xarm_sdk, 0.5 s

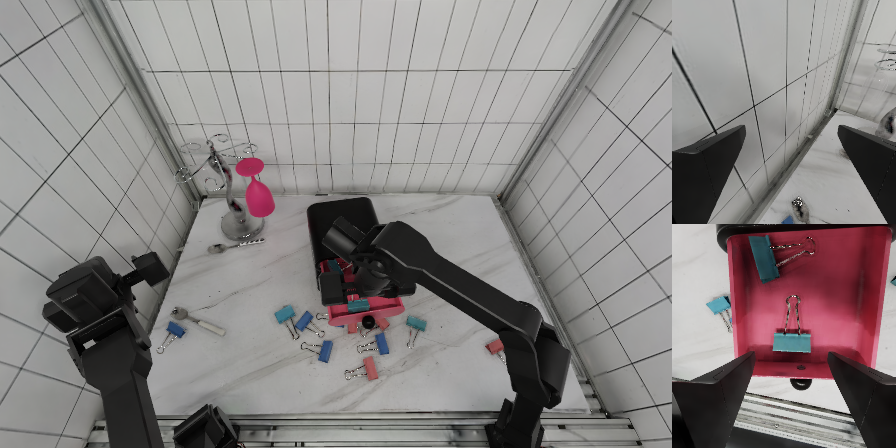R 250 4 210, 19 11 -97, 16 -98 -8, 67. L 266 512 282, 75 59 -31, 62 -79 -1, 86. Camera -41 58 802, 64 0 -77, 0 -100 0
right.set_servo_cartesian([250.3, 4.3, 210.1, -175.3, -12.1, 8.5])
right.set_gripper_position(664)
left.set_servo_cartesian([266.0, 512.5, 282.2, -179.1, -71.7, 37.3])
left.set_gripper_position(850)

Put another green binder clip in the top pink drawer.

right.set_servo_cartesian([265.2, 58.3, 228.7, -164.8, -20.4, 9.1])
right.set_gripper_position(663)
